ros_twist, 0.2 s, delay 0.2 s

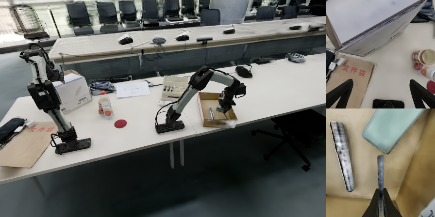R -2 -720 60, -1 3 -100, -20 -98 -2, 7. L 276 361 310, 45 2 -89, 3 -100 -1, 94. Camera -793 -48 849, 75 -20 -63, -26 -96 0

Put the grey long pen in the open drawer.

right_twist: {linear: {x: 0.215, y: 0.170, z: 0.034}, angular: {x: -0.24, y: 0.00, z: 0.90}}
right_gripper: {position: 0.000}
left_twist: {linear: {x: 0.000, y: 0.000, z: 0.000}, angular: {x: 0.00, y: 0.00, z: 0.00}}
left_gripper: {position: 0.094}
